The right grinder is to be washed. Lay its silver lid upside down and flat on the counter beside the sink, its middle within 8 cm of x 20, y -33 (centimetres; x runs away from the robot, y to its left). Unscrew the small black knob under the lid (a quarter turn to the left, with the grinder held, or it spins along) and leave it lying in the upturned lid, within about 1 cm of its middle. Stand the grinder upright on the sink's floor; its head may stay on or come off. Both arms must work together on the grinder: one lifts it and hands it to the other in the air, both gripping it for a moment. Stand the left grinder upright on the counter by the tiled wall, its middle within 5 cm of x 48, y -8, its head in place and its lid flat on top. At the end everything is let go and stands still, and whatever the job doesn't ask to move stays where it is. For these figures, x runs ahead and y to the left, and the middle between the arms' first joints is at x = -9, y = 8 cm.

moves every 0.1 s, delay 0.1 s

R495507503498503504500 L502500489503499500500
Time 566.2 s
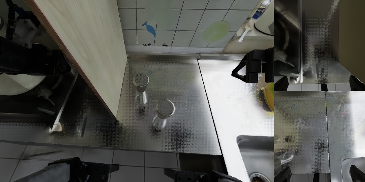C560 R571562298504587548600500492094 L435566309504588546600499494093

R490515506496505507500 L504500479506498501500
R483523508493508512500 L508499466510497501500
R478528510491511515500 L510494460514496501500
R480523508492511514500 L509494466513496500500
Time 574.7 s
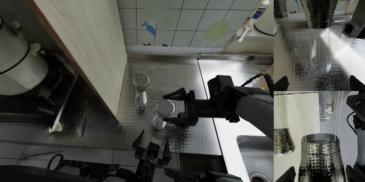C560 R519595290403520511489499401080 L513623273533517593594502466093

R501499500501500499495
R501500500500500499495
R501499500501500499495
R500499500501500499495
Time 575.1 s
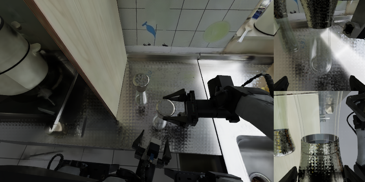C560 R519595290403520511489499401073 L513623273533517593594502466093

R500499501501500500495
R500498501501500500495
R500498501501500500495
R500498501501500500495
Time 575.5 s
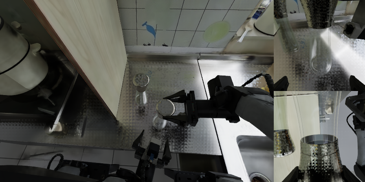C560 R519595289403521511489498401066 L513623273533517593594502466093

R500498501501500500495
R500498501501500500495
R500498501501500500495
R500488501501500500509
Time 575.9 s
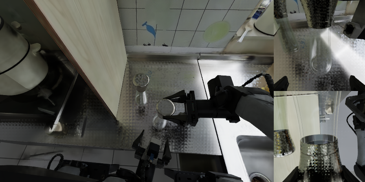C560 R519595289403521511489498401065 L513623273533517593594502466093

R500478501
R500461500
R499447498
R499461496499500503500
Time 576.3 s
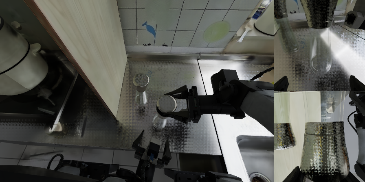C560 R519588291403523511489502401065 L513623273533517593594502466093

R498481494496500503500
R498497493494500503500
R499500495495500503500
R499500496496500503500
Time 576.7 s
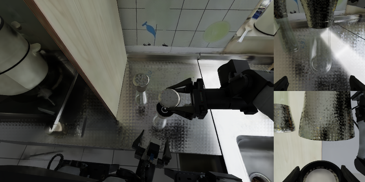C560 R519581291403523512489503401065 L513623273533517593594502466093

R499500497496500503500
R499500498497500503500
R499500499498500503500
hold
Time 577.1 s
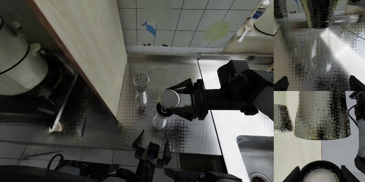C560 R519580290403522511489501401065 L513623273533517593594502466093

hold
hold
hold
hold
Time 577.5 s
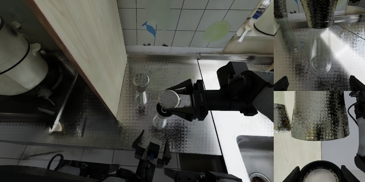C560 R519580290403521511489500401065 L513623273533517593594502466093

hold
R500502501522495497500
R500501500546490494500
R500501500565486492500
R500500500575484491500
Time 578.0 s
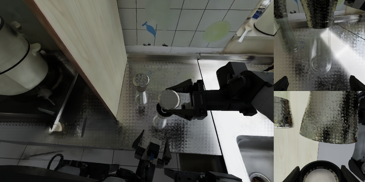C560 R519581290403521511494521402065 L513623273533517593594502466093

R500500500580483490500
R500500500583482490500
R500500500585482490500 L503501506501498500500
R500500500585482489500 L505503512502496499500
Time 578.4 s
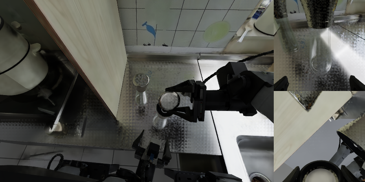C560 R519581290403521510511581442065 L513623273533517593594502466093

R500500500586482489500 L509504521504492499500
R500499501586482489500 L512504528505490498500
R512500502566489489500 L513500529506489497500
R523501503546498488500 L511497528507489496500
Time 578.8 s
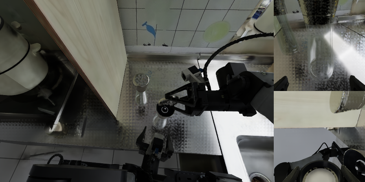C560 R519581289403521511523596515065 L516627279526515595596503473093

R536502503528506488500 L508495524506491497500
R542503503520510486500 L505494521505492498500
R538503500515509486500 L502494516504493498500
R538503500513509486500 L500495513503494499500
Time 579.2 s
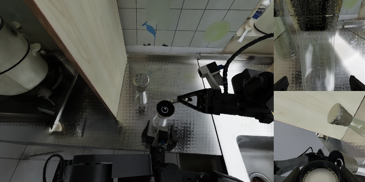C560 R530582291406524525533586538065 L520627287518510598598501482093

R539502499512510485500 L499497512503495500500
R537502500510510486500 L498498511502496501500
R538502500509510485500 L498499509502496501500
R539501500509510484500 L498499507502497501500
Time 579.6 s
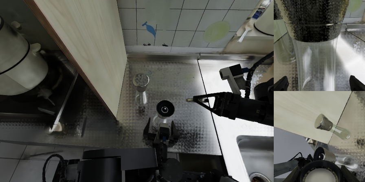C560 R543584292414530541546580539065 L521627290514507599599500486093

R537500500509509485500 L498499505501498501500
R539501499509510485500 L497500505
R540502500508511485500 L497499505
R538502500507510486500 L497500504
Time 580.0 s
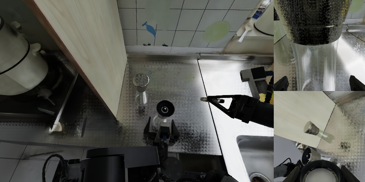C560 R555585293424534555559572536065 L521627290513506599599500487093

R539502501508510485500 L498499503501499501460
R543502503508511483500 L498500503501499501460
R541502504507510484500 L498500503501499502460
R544502504507511484500 L498500502500499502460
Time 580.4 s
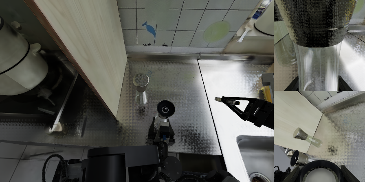C560 R567586293436536568569565531065 L521626291512506599599500488055

R546502505507512483500 L498501502500499502460
R545503505507512484500 L499501501500499501460
R545508506506512484500
R545513506506512484500
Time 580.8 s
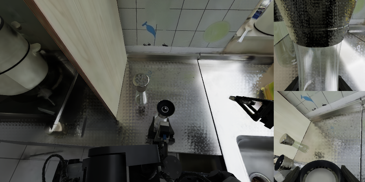C560 R580587294450537578580554526065 L521626291512506599599501488055

R541515506505511485500
R537523507505510483500
R535530509504508481500
R534535509504508480500
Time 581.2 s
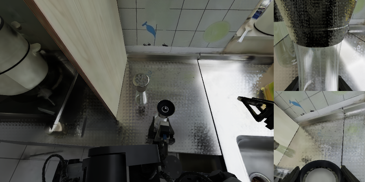C560 R589593295462537585587544520065 L521626291511506599599501489055

R531536510504505478500
R528539511504503477500
R524541512503502476500
R520529510503502479500
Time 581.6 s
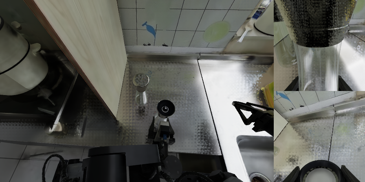C560 R593606297469539587593533518065 L521626291511506599599501489055

R518528511503501479500
R518529512503500478500
R516539512502499478500
R514529510502499480500
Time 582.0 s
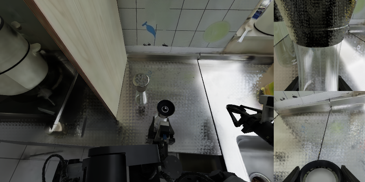C560 R595618298473541587596521519065 L521626291511506599599501489055

R515525510503500481500
R517520509504500481500
R515523508503500484500
R513521507502500486500
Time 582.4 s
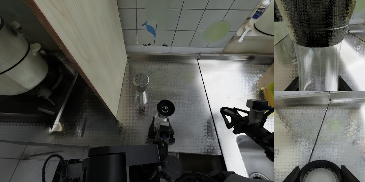C560 R595628300475542587597513521065 L520626291511506599599501489055

R512515506502501487500
R512512504502501488500
R511510503501501490500
R511509503501501491500
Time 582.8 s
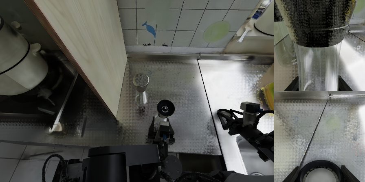C560 R596633300477542588597508522065 L520626291511506599599501489055

R510509501499502492500
R509511499498502493500
R509513497498502494500
R508516496497502495500
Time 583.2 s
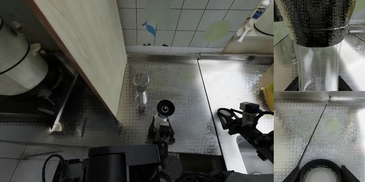C560 R596634301477540589597504523065 L520626291511506599599501489055

R507515496497503496500
R508512497497503496500
R508509498497503495500
R508508498496503496500
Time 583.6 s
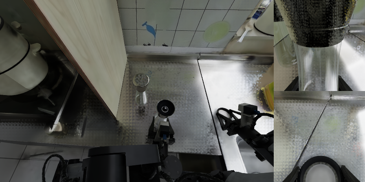C560 R596636300476540589597504524065 L520626291511506599599501489055

R508508498496503496500
R508508498496503496500
R508508498496503496500
R507507498497503497500
